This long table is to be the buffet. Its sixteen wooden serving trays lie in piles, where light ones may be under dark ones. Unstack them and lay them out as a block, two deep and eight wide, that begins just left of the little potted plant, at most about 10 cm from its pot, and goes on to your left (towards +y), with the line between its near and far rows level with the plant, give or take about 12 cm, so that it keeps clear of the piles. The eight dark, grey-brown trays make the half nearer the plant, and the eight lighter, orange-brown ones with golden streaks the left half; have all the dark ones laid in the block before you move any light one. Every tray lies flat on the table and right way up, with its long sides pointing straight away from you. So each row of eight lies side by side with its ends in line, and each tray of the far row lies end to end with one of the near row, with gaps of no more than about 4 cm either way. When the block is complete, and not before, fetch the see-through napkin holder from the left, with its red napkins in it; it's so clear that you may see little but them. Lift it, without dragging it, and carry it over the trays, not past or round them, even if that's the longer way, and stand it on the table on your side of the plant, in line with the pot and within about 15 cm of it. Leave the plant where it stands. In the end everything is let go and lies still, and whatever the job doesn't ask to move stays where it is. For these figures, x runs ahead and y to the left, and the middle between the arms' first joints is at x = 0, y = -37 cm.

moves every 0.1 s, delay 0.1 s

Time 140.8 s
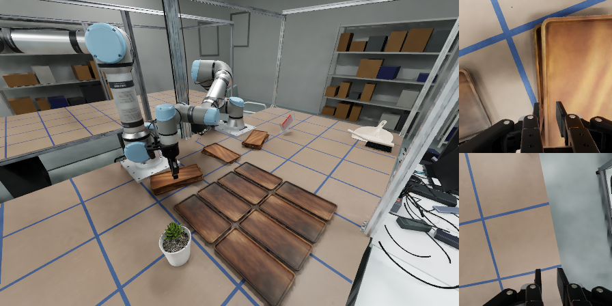C529 R274563405500600500443500582022 L436631422500600500454500589022

L501513500
L501509500
L501506500
L501504501
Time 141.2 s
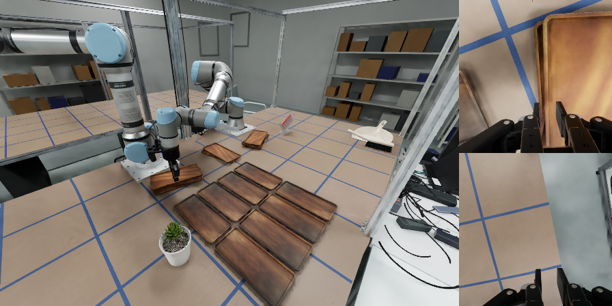C529 R274563405500600500443500582022 L436634422500600500453500588022

L500502501
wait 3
R494500511500503500500
R479499540500510500500
R462498579499519500500
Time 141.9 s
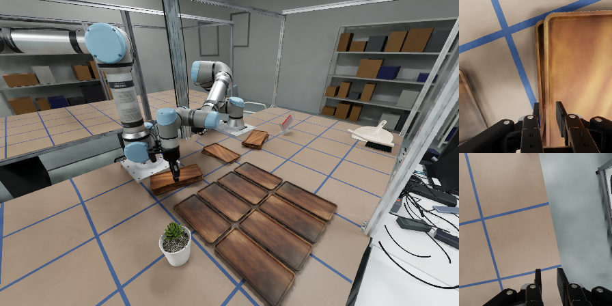C529 R274563406500600500443500582022 L436635422500600500453500588022

R451497613499527500500
R459497598499523500500
R464497605499524501500
R474497588499520501500
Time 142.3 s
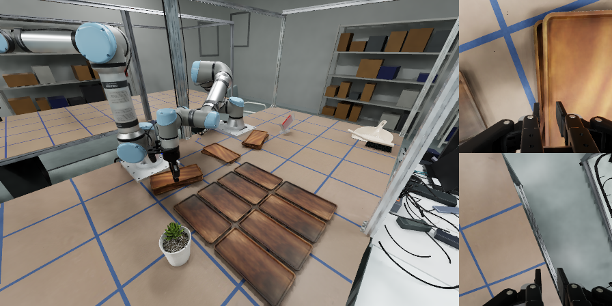C529 R263563427500600499459501591022 L436635422500600500453500588022

R482498564499515501500
R490498542500510500500
R495499523500505500500
R498500511
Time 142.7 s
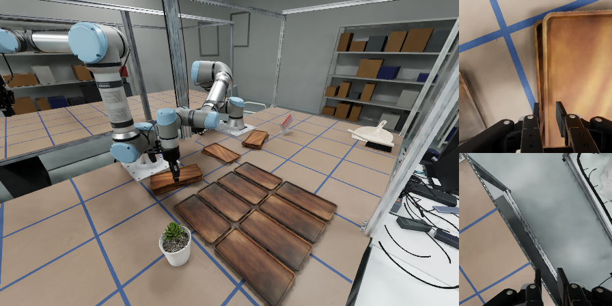C529 R258562444499600499471501596022 L436635422500600500453500588022

R499500505
R499500503
hold
hold
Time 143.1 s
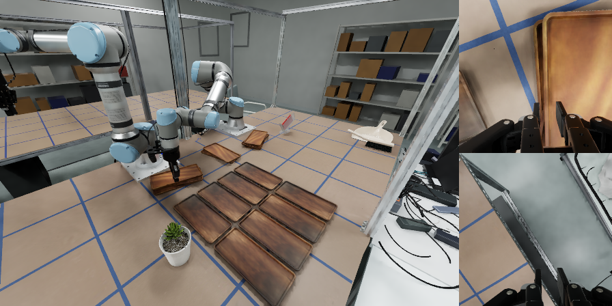C529 R258562446499600499473501596022 L436635422500600500453500588022

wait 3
L500504500
L500507501
L500509501500500499500
L500510501
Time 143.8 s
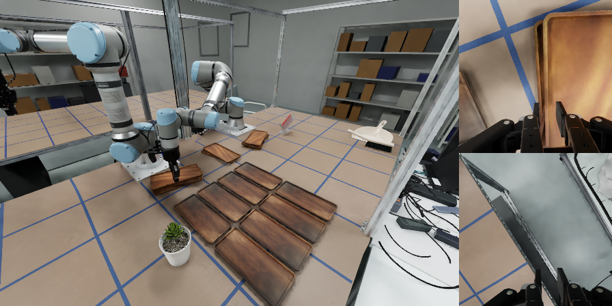C529 R258562446499600499473501596022 L436635422500600500453500588022

L500511501
L500511502
L500509502
L500507502501499500478
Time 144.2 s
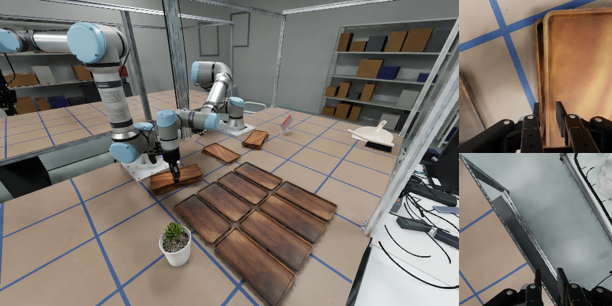C529 R258562446499600499473501596022 L436637422500600500453500588022

L500506501501499500478
L500505501501499500478
L500504501
L500501501501500500488
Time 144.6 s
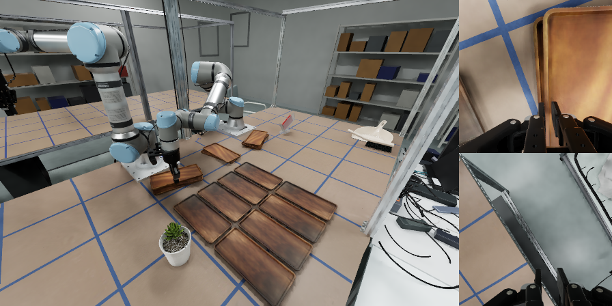C529 R258562446499600499473501596022 L436638422500600500453500588009

L500499501501500500494
L500493501500500500494
L500487500500500500494
L500481500
